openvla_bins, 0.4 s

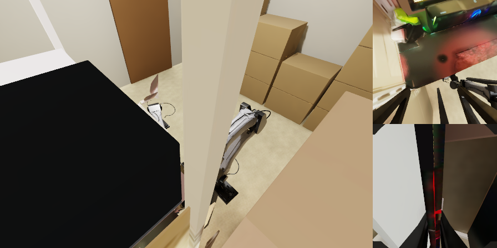R -189 534 1048, -71 65 -25, -22 -55 -80, 20. L -51 279 647, -56 72 41, -37 -66 65, 90. Camera 1162, 0 -70 -71

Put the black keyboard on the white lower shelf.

127 133 134 131 128 127 92 128 128 128 128 128 128 247
